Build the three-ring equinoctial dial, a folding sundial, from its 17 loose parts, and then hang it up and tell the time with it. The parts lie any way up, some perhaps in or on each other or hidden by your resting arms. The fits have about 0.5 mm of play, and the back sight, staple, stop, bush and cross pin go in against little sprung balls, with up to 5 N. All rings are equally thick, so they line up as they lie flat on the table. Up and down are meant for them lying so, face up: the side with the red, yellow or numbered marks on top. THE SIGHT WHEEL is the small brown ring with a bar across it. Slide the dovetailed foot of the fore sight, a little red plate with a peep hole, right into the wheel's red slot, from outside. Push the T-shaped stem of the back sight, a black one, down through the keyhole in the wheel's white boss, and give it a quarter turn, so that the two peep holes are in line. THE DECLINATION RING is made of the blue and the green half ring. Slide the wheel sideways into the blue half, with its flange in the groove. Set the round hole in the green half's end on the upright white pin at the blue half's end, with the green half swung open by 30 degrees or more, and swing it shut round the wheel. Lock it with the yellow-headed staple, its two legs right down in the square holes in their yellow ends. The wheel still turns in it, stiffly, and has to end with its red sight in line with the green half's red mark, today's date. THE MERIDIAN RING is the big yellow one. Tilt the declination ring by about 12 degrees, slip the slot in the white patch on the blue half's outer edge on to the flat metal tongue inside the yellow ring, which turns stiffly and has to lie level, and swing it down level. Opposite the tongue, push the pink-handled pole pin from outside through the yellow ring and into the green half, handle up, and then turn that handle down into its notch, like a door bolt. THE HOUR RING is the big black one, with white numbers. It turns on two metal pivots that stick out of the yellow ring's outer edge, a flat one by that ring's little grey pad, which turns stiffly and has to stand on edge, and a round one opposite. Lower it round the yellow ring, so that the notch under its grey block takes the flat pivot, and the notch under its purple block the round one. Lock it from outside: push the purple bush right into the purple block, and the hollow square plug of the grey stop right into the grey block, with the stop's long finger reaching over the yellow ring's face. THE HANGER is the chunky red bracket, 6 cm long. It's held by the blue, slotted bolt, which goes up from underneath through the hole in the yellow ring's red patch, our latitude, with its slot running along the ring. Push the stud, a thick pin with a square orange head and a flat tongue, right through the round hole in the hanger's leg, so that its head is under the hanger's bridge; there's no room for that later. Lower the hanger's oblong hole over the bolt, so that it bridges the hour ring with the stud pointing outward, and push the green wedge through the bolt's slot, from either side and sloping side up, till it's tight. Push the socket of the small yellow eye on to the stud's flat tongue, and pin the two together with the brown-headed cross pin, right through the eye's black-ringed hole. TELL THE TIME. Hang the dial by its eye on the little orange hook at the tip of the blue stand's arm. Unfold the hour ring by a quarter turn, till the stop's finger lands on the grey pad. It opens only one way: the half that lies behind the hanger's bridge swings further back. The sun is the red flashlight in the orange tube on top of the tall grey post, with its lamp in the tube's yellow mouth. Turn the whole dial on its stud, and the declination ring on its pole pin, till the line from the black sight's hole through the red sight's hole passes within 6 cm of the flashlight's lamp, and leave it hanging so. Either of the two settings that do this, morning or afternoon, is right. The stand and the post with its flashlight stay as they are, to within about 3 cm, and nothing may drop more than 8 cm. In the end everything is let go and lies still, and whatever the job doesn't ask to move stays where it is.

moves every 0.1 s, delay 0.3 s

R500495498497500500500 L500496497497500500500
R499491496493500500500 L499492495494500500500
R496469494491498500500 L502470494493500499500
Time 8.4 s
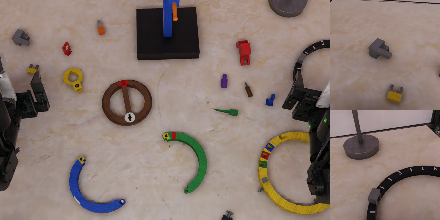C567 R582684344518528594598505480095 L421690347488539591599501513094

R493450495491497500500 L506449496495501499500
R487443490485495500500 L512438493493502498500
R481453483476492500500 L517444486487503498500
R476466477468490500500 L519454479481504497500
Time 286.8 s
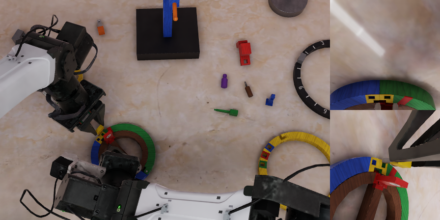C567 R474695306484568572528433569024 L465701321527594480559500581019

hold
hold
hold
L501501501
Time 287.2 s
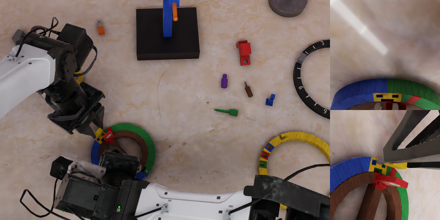C567 R474695306484568572528433569024 L464701320527594478559502581019

L501502501
L501504501
L501505501
L501504502
L501503503
L501503504
L502503503
L502502503
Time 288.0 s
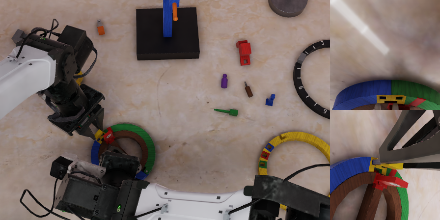C567 R474695306484568572528433569024 L464701319527594477559503581019

L501502503
L501501502
hold
hold
hold
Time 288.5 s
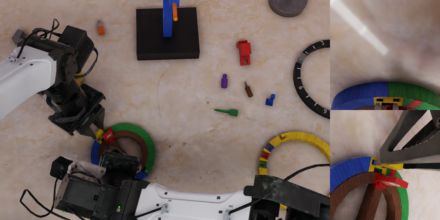C567 R474695306484568572528433569024 L464702319527594478559502580019

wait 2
L500501500
hold
L500502500
L500502500
L500503500
L500503501
L500503501
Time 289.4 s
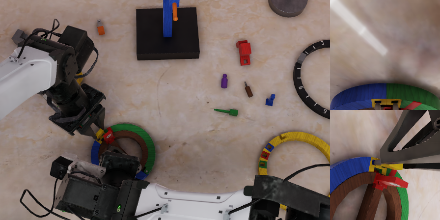C567 R474695306484568572528433569024 L465702320527594479559501580019

L500503501
L500502500
hold
hold
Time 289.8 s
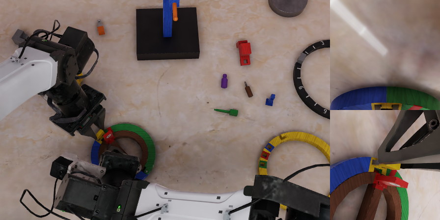C567 R474695306484568572528433569024 L465703320527594479559501580019

hold
hold
L500503500
L500505501
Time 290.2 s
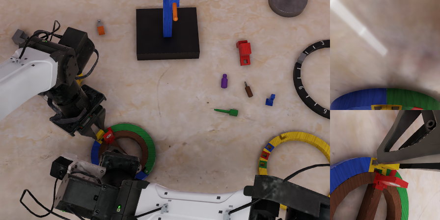C567 R474695306484568572528433569024 L465704320527594479559501580019

L500507501
L500507501
L499506500
L498507500500500501490
L497508500
L496508499499500503490
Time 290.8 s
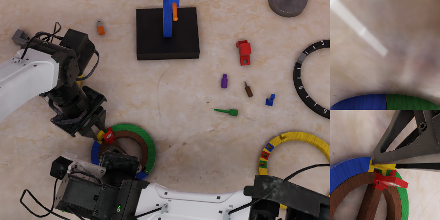C567 R474695306484568572528433569024 L465705320527594478559501580019

L494509499499500504490
L493510498499500504490
L492512498499500505490
L492514497498500505490
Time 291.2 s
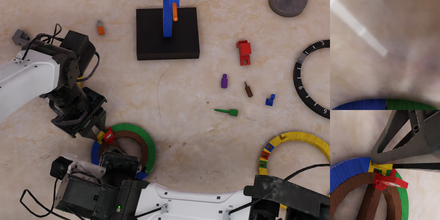C567 R474695306484568572528433569024 L465706320527594479559501580019

L492514497498500505490
L492513497498500505490
L494510498499500503490
L497506498499500502490
L499503499499500500490
L501499500500499499490
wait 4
R508496494503502498500
R516493488506503496500
R521490481508503496500
R525486476508502496500
R523478471505501501500
R519471467502500506500
R517471464500499509500
